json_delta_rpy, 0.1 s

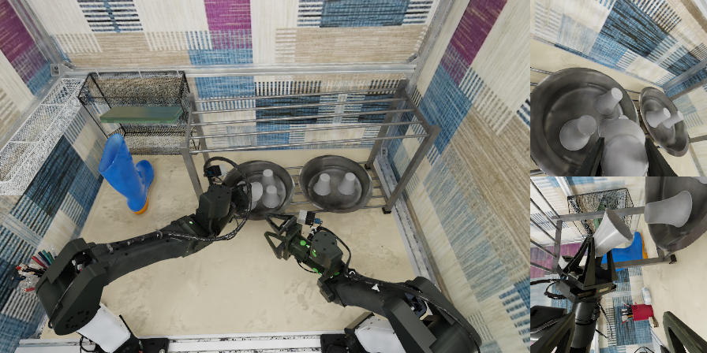R 276 -74 183, 65 76 -6, -11 1 -99, 86. L 394 1 212, 87 -37 -33, -13 -81 57, 37. Camera -111 -64 885, 63 0 -78, -2 -100 -1

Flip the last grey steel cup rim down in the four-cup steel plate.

{"right": {"grip": 0.92}, "left": {"position": {"x": 14.4, "y": -0.5, "z": -0.2}, "rotation": {"roll": 2.4, "pitch": -0.8, "yaw": 0.2}, "grip": 0.32}}
